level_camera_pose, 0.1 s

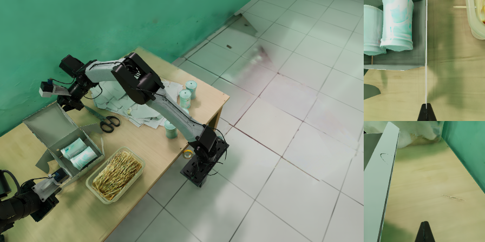R -481 620 452, -68 42 -60, -65 3 76, 0. L -394 644 163, 10 85 52, 69 32 -65, 1. Camera 711, 0 83 55, 100 0 0
R380655363432542440435503576000 L401661291510585552569532435001

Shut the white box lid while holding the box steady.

L402662289520589540572514432000
